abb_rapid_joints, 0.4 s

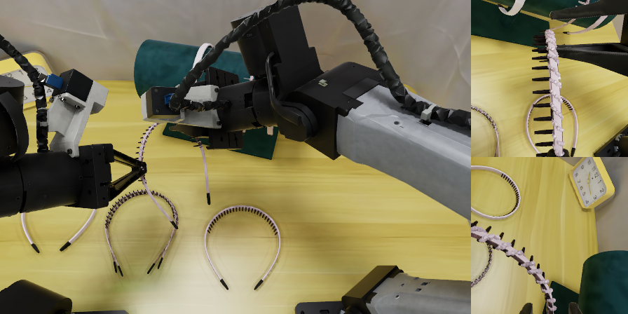R joints 34 72 53 -19 -30 -59, 253 41 217, 29 79 -53, 85 4 53, 24. L joints -22 36 44 -51 24 -23, 169 89 219, 48 -62 -62, -32 -78 54, 3. Camera -58 -21 592, 54 -4 -84, -4 -100 2
T_ROB_R: MoveAbsJ [34.0,71.7,52.8,-19.1,-29.7,-59.4], vmax, fine, tool0;
T_ROB_R: g_MoveTo 23.9;
T_ROB_L: MoveAbsJ [-22.2,36.5,44.5,-50.7,23.5,-23.1], vmax, fine, tool0;
T_ROB_L: g_MoveTo 3.4;

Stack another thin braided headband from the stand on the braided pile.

T_ROB_R: MoveAbsJ [34.0,71.7,52.8,-19.0,-29.7,-59.4], vmax, fine, tool0;
T_ROB_R: g_MoveTo 7.2;
T_ROB_L: g_MoveTo 0.0;
